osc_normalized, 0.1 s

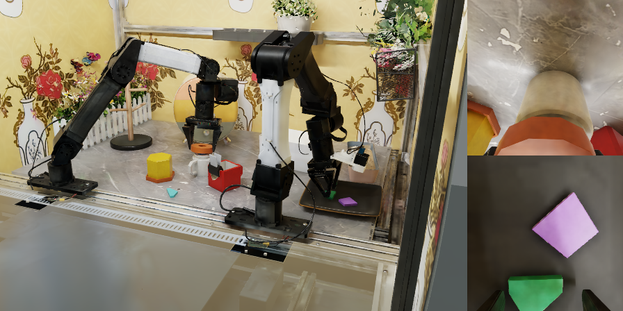R 220 -409 37, -6 -25 -97, -100 7 4, 64. L 280 -3 87, -14 2 -99, 22 -97 -5, 68. Camera -887 -568 528, 87 34 -34, 37 -93 0

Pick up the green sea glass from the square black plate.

[0.002, -0.006, -0.029, 0.000, 0.000, 0.000, -0.34, 0.005, -0.001, 0.004, 0.000, 0.000, 0.000, -0.20]
